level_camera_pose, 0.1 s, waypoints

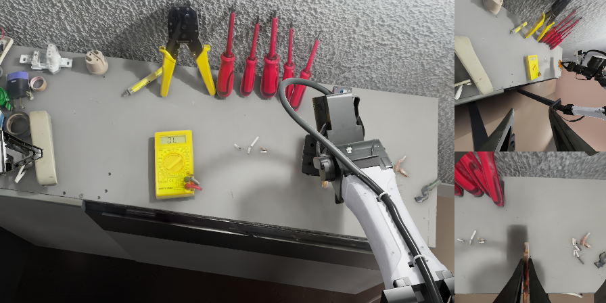R 178 947 324, 7 92 38, 99 -2 -12, 7. L -312 829 281, 70 67 24, 70 -71 -8, 50. Camera 1023, 0 94 33, 100 0 0
R544737331507592538599498488007 L422707320570567524570429492050

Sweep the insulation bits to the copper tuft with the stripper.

R545734331507591540599498488000 L422707320570567524570429493050
